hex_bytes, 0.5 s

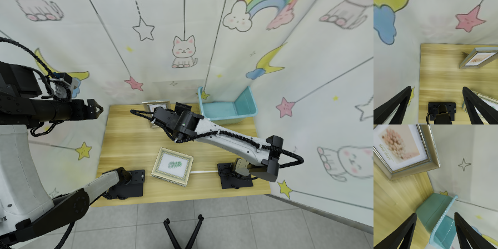R -6 505 245, 4 68 73, 24 -72 66, 68. L -368 414 199, -2 89 46, 100 -2 7, 94. Camera 722, 4 94 33, 100 -4 0

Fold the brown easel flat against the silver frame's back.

AA46EB8596E18FE5F3460800800800800800800000
